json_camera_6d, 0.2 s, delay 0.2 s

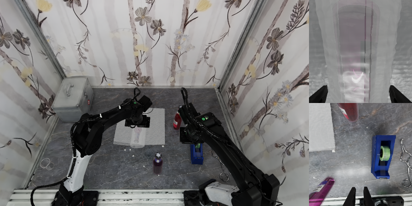R 160 173 760, 0 43 90, 100 5 -3, 14. L -97 134 966, -1 47 88, 100 5 -2, 94. Camera 883, 1 -63 -77
{"right": {"position": [0.160, 0.173, 0.760], "rotation": [0.055, -0.903, 0.426, 0.998, 0.048, -0.027], "gripper": 0.014}, "left": {"position": [-0.097, 0.134, 0.966], "rotation": [0.055, -0.883, 0.467, 0.998, 0.053, -0.016], "gripper": 0.094}}

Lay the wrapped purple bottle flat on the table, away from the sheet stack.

{"right": {"position": [0.160, 0.173, 0.760], "rotation": [0.054, -0.903, 0.426, 0.999, 0.047, -0.026], "gripper": 0.014}, "left": {"position": [-0.093, 0.147, 0.982], "rotation": [0.058, -0.886, 0.460, 0.998, 0.052, -0.025], "gripper": 0.094}}
